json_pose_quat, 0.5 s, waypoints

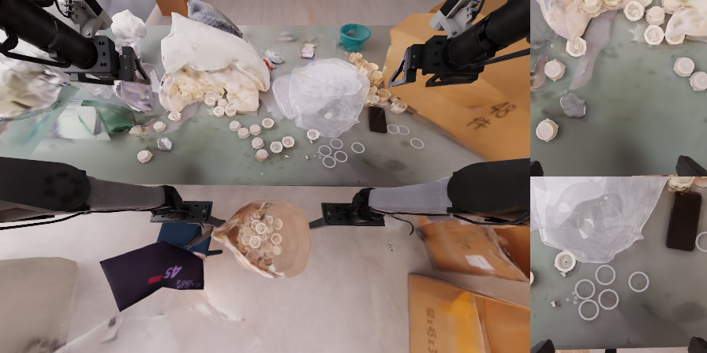R 276 -355 320, 46 -1 -89, -2 -100 0, 92. L 276 356 320, 49 0 -87, 0 -100 0, 92. Camera -90 0 565, 39 1 -92, 2 -100 -1
{"right": {"position": [0.276, -0.355, 0.320], "rotation": [0.001, 0.971, -0.009, 0.237], "gripper": 0.092}, "left": {"position": [0.276, 0.356, 0.320], "rotation": [0.000, -0.968, -0.001, -0.251], "gripper": 0.092}}

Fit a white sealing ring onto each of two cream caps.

{"right": {"position": [0.269, -0.349, 0.269], "rotation": [0.000, 0.973, -0.021, 0.231], "gripper": 0.068}}
